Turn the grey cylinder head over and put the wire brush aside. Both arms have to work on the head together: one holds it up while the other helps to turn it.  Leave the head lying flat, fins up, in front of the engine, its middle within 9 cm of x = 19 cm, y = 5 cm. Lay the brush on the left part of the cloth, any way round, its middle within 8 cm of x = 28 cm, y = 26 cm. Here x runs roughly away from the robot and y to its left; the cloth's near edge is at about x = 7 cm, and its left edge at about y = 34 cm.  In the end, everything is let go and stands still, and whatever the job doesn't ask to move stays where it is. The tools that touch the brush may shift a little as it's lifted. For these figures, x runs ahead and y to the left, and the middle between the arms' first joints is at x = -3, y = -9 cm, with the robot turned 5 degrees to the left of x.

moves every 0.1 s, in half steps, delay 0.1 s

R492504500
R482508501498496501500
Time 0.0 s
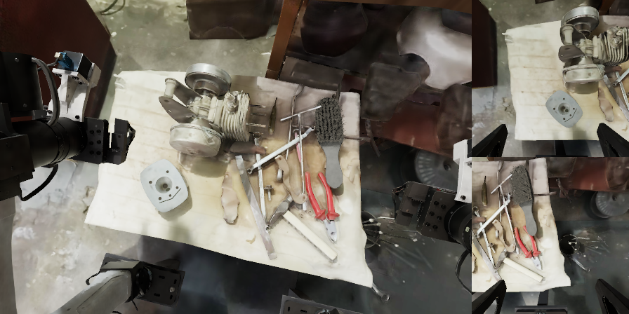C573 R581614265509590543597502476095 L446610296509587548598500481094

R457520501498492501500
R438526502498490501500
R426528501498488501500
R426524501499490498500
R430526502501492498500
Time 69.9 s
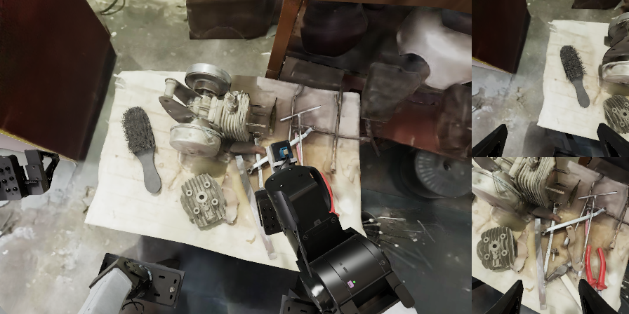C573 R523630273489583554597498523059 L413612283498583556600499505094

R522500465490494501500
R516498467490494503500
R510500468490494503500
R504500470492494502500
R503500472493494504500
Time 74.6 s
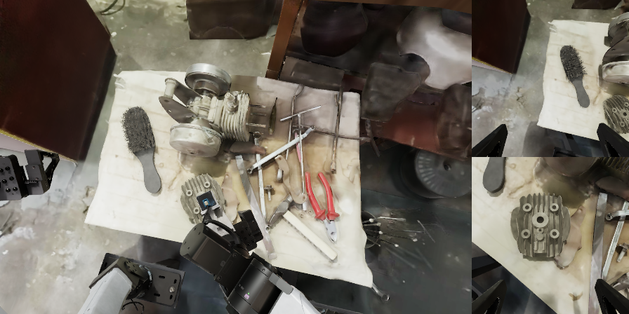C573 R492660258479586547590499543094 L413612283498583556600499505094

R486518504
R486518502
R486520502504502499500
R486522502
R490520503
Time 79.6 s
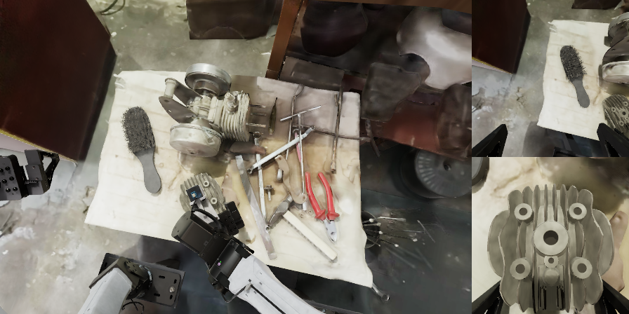C573 R485681265479585549591498542094 L413612283498583556600499505094

R499500498500500500460
R499500498500500500460
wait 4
R499496498
R500490500
R496482501
R492472502
R480468503505500505490
R471466508510500508490
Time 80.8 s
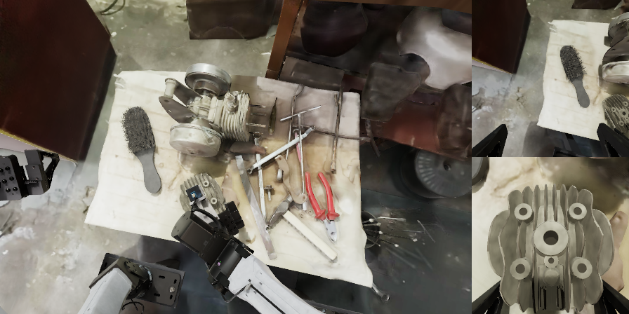C573 R485681265480585548590497542094 L413612283498583556600499505094

R461474510515500510490
R454480514518500512490
R459478519518502514490
R467484523516504512490
R475488521513504511490
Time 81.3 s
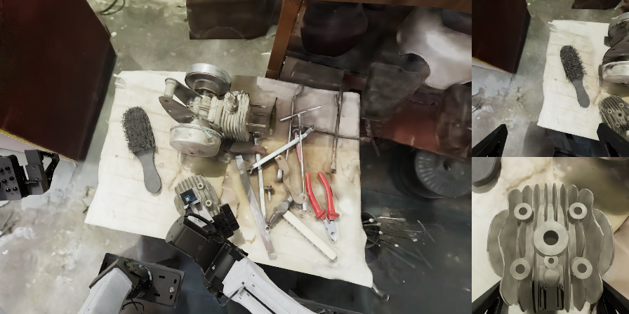C573 R481682264478584550590498544093 L413612283498583556600499505094

R476490521513504511490
R480494518513504509490
R484496517512504507490
R485498514510504506490
R488498511507504504490
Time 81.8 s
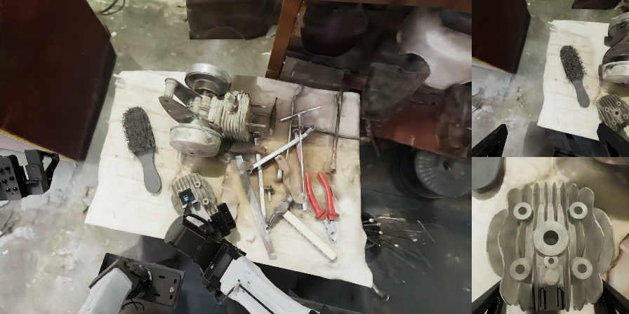C573 R479683266475582552590499544093 L413612283498583556600499505094

R492498510507504504490
R492498510507504502490
R494498508505504503490
R494498508505502503490
R494498508
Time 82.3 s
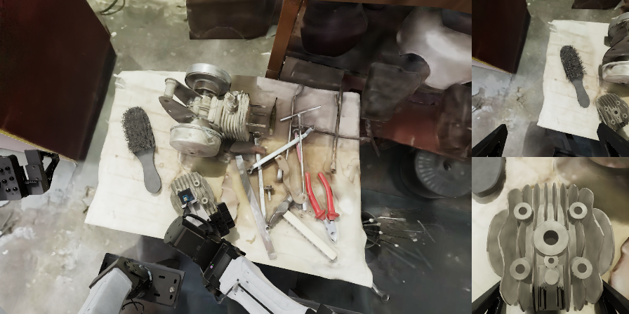C573 R478683266475581553590499543093 L413612283498583556600499505094

R494498508
R494498508
R496498507
R493498506
R495498505
R495498505502502501514
R497498505
R497498505
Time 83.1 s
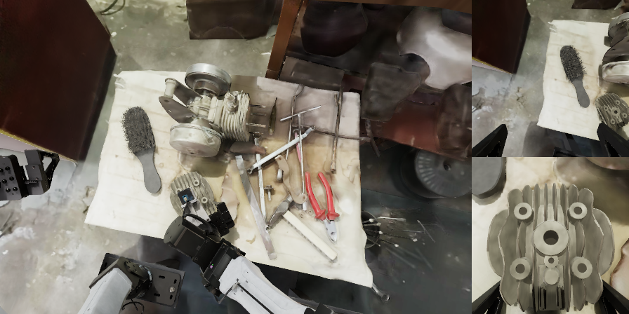C573 R478684267475580554590499543094 L413612283498583556600499505094

R497498503
R497498503
R497498503
R500496500
R501494496
R505488486
R509480479
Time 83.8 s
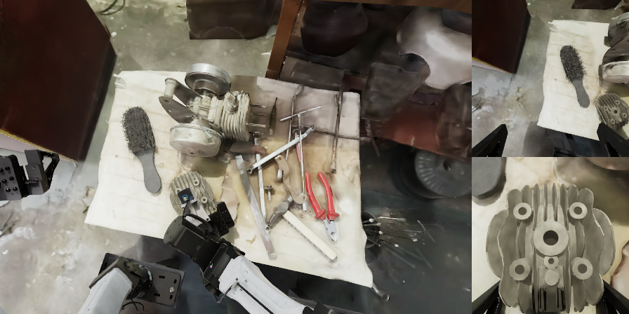C573 R478684267475580554590499543094 L413612283498583556600499505094

R515462469
R519442462
R520416466
R523404469
R524410475
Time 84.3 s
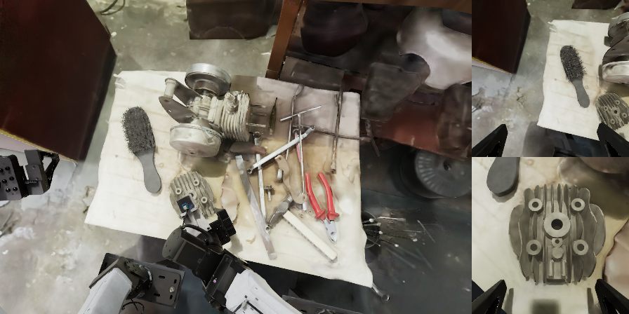C573 R479675260473580554590501544094 L413612283498583556600499505094

R522412482501506498500
R517430487
R518444489
R514462492
R512468497
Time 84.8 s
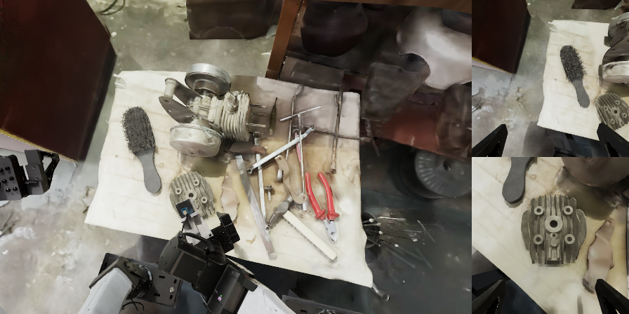C573 R481666258475580554590500543094 L413612283498583556600499505094

R506470500
R502468501
R501466502505502503500
R499466504505502503500
R499466504505502505500
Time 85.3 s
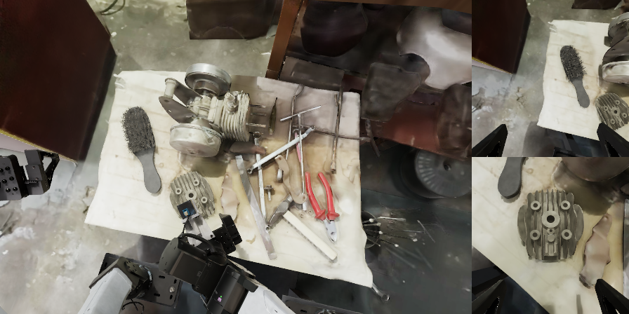C573 R482666257476581553590498543094 L413612283498583556600499505094

R499466504505502505500
R499466504505502505500
R499466504505502505500
R499466504505502505500
R499466504505502505500
R499466504505502505500
R499470502505502503500
R501482502
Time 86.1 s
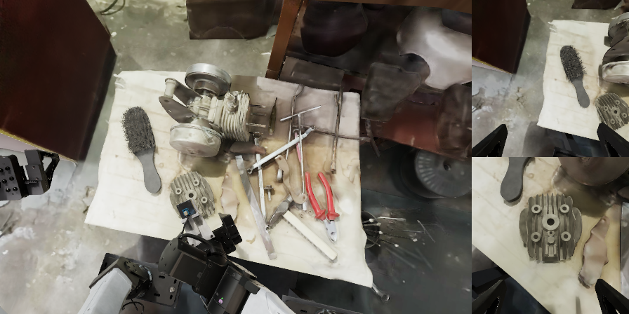C573 R482663258475580555591500542094 L413612283498583556600499505094

R502496499
R504502499
R504502499
hold
hold
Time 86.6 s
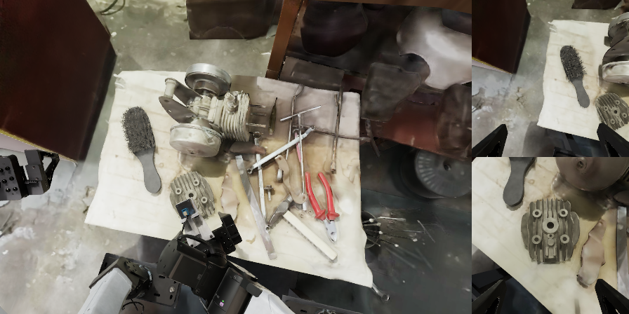C573 R482662258475579555591499542094 L413612283498583556600499505094

hold
hold
hold
hold
hold
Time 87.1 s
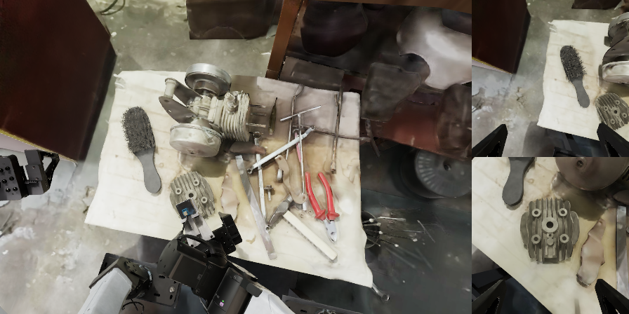C573 R482662258475580555591499542094 L413612283498583556600499505094

hold
hold
hold
hold
hold
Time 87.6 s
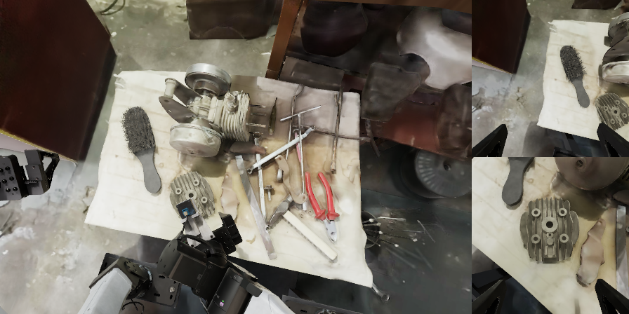C573 R482662258475580555591499542094 L413612283498583556600499505094

done
